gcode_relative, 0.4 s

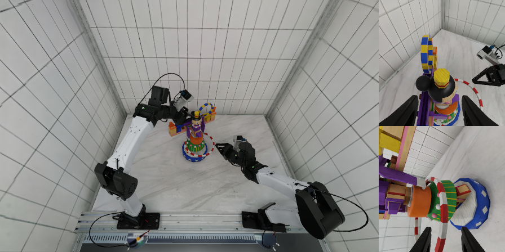R 336 -105 166, 72 59 -36, -3 -50 -87, 35. L 391 62 373, 43 -75 -50, -87 -49 -1, 49. Camera -129 61 893, 65 0 -76, 0 -100 0

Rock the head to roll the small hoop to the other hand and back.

T1 G91 G1 X0.0 Y0.0 Z0.0 A0.0 B0.0 C0.0 S33.8
T2 G91 G1 X1.8 Y-4.2 Z-4.3 A0.0 B0.0 C0.0 S49.5
